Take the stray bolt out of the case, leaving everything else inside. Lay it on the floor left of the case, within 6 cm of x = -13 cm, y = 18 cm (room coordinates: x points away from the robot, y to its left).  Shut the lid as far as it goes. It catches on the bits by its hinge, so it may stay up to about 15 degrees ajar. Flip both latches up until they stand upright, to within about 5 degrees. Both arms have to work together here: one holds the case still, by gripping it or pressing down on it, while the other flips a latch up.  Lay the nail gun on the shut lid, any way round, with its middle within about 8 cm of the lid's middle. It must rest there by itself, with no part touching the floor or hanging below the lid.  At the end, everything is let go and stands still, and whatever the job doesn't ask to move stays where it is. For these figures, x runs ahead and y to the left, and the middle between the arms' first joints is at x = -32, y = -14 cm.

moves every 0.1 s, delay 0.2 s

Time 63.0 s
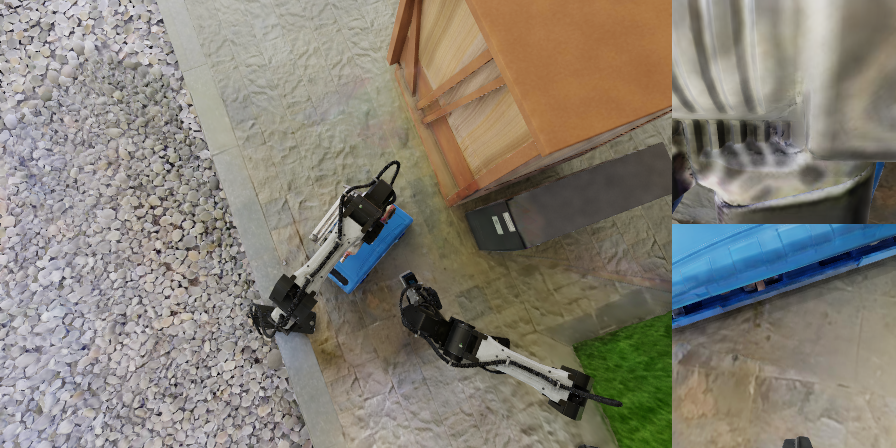C583 R554764236474583550588499548000 L524763278512599494580487441045

L530502486504503490490
L528506488503503490490
L522514494503501491490
L519521498503500491490
L515524502504499491490
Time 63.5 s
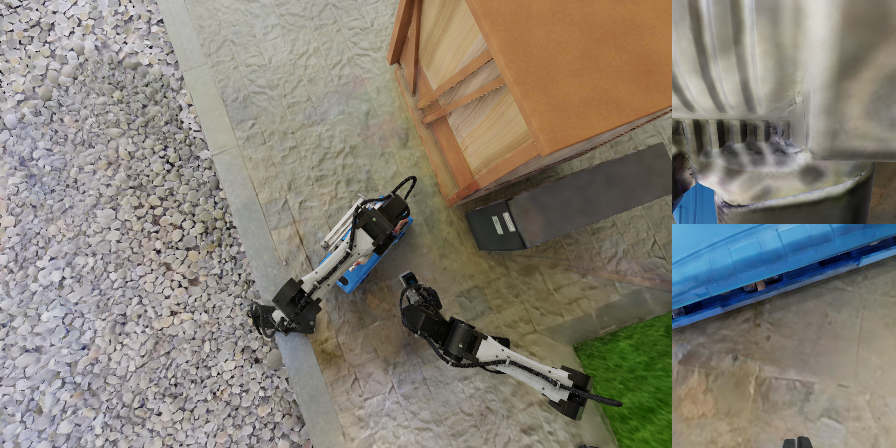C583 R554764236474583550588499548000 L532766271513599493576485436045

L514521505504498490490
L514512506505499490490
L516507507505499489490
L516506507505499490490
L514506506505499490490
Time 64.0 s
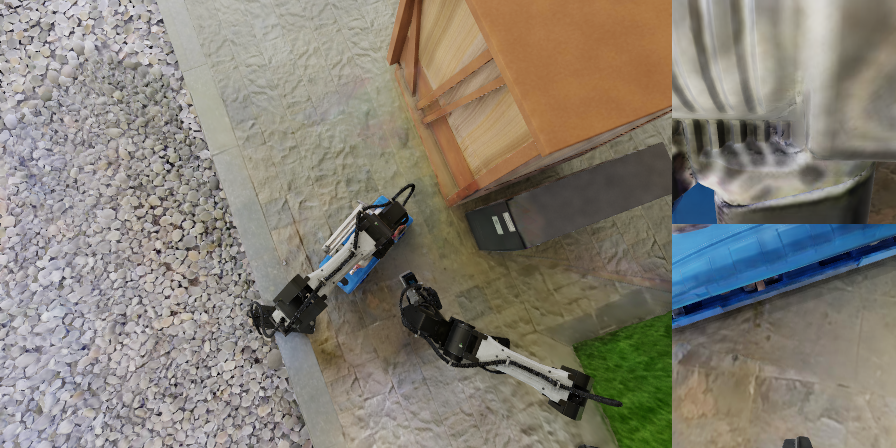C583 R554764236474583550588499548000 L532776269512599492576485437045

L512504504504500491490
L511504503503500492490
L511505503503500492490
L511508503503499492490
L511511503503499492490
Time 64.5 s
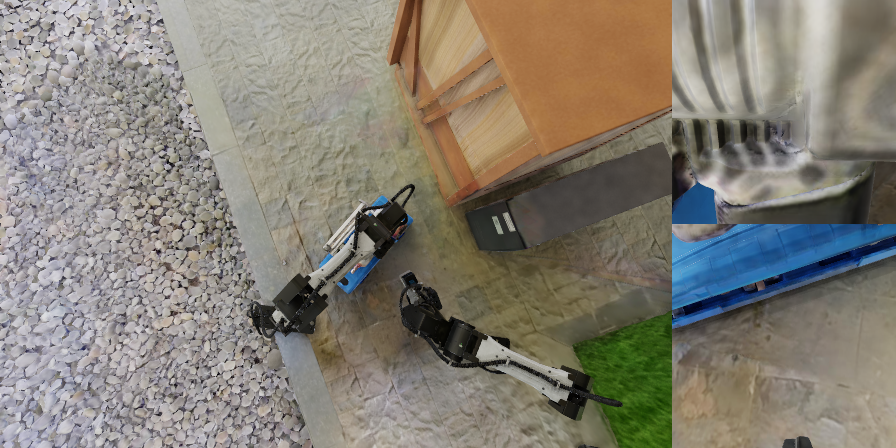C583 R554764236474583550588499548000 L533778270514599493576485436045

L511511503502499493490
L511510503502500494490
L511509503502500494490
L511509503502500494490
L511509503502499494490
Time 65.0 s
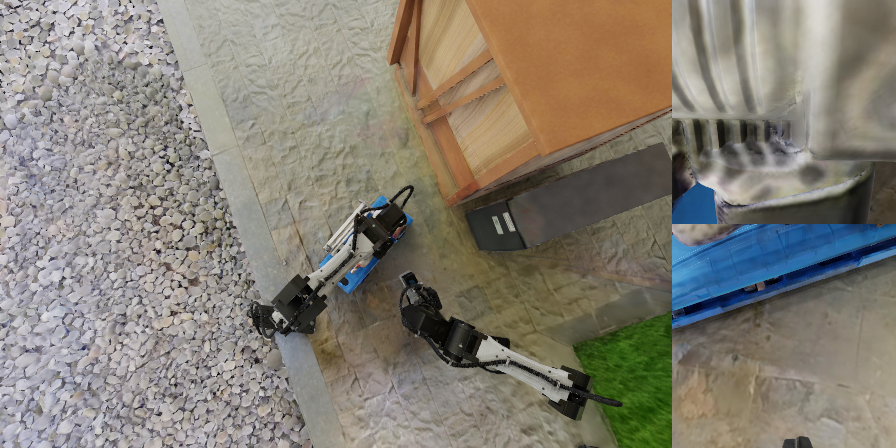C583 R554764236474583550588499548000 L533779270516599494575484436045

L511509503502499494490
L511507504502500494490
L510506504501500495490
L510506504501500496490
L509505504501500497490
L508505503501501497490
